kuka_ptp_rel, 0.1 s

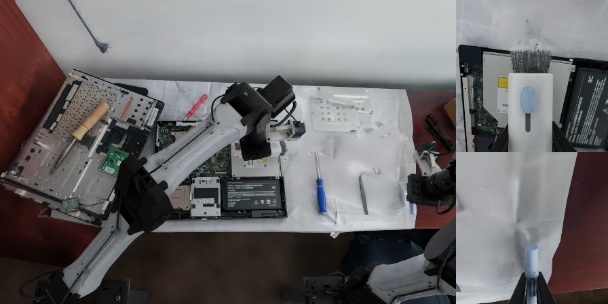R joints -40 97 60 -50 -1 -32, 227 -497 34, 4 -1 -100, -14 -99 0, 12. L joints -49 145 146 -80 4 33, 337 -95 87, 7 -18 -98, -99 -14 -4, 39. Camera 4 5 852, 39 -4 -92, -1 -100 4

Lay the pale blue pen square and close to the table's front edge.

R: PTP_REL {A1 -0.16, A2 0.47, A3 -0.77, A4 1.12, A5 -0.29, A6 -0.87}
R: GRIP(7.8)
L: PTP_REL {A1 -0.59, A2 -1.51, A3 -3.71, A4 2.26, A5 -1.79, A6 -4.35}
L: GRIP(35.5)
